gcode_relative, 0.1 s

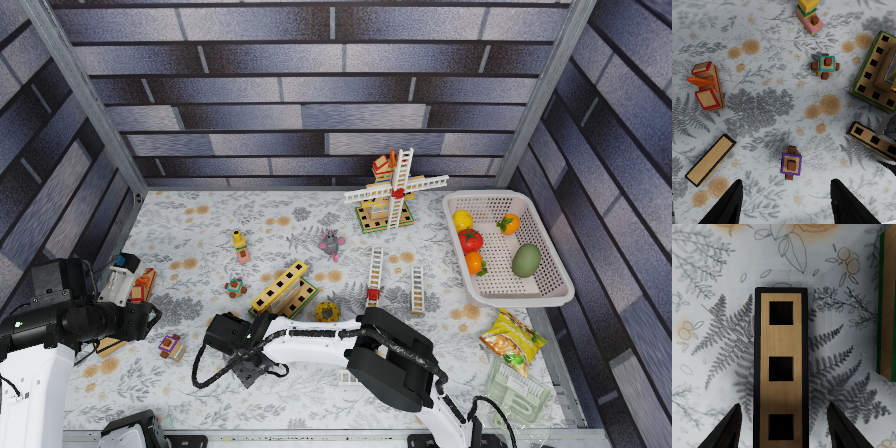R 178 121 21, 22 21 -95, 70 -71 1, 58. L 215 325 197, 54 -12 -83, -21 -98 0, 61. Camera -120 -59 874, 64 0 -77, 0 -100 0

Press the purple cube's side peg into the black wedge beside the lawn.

T1 G91 G1 X0.5 Y-15.4 Z11.2 A0.4 B-0.5 C-1.5 S57.9
T2 G91 G1 X-14.6 Y2.4 Z-19.2 A0.1 B1.0 C-1.3 S65.3
